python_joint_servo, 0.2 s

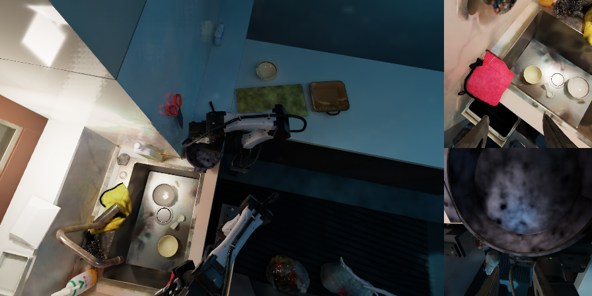R joints 13 62 57 -85 -9 16, 134 -139 145, -4 16 -99, -5 -99 -16, 34. L joints 61 58 73 -73 15 21, 147 380 259, 47 33 -82, 59 -81 1, 57. Camera 55 106 1088, 6 -26 -96, -98 -21 0
right.servo_j([0.223, 1.089, 0.996, -1.490, -0.157, 0.283])
right.gripper.move(0.034)
left.servo_j([1.058, 1.020, 1.280, -1.276, 0.254, 0.359])
left.gripper.move(0.057)

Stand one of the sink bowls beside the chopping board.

right.servo_j([0.389, 1.195, 1.042, -1.469, -0.179, 0.300])
left.gripper.move(0.058)
